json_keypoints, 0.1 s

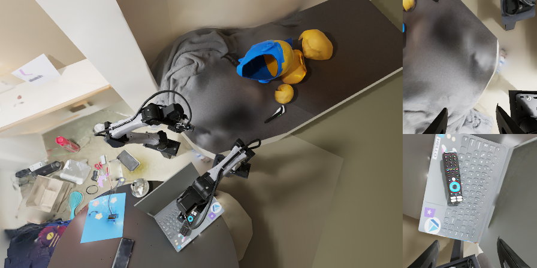R -274 -76 202, -26 14 -96, 32 94 5, 67. L 96 91 194, 31 -44 -84, -92 7 -38, 56. Camera -290 -124 1223, 33 10 -94, 30 -95 0
{"right": {"points": [-243.6, -92.6, 317.0, -288.5, -116.9, 200.0, -260.4, -34.8, 204.5]}, "left": {"points": [58.2, 144.3, 294.9, 61.0, 93.9, 179.7, 130.7, 88.3, 208.7]}}

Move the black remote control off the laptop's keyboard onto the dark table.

{"right": {"points": [-269.3, -99.2, 291.6, -308.2, -131.0, 174.2, -284.1, -47.0, 176.0]}, "left": {"points": [50.9, 143.6, 292.4, 53.9, 93.4, 177.1, 120.9, 80.6, 209.1]}}
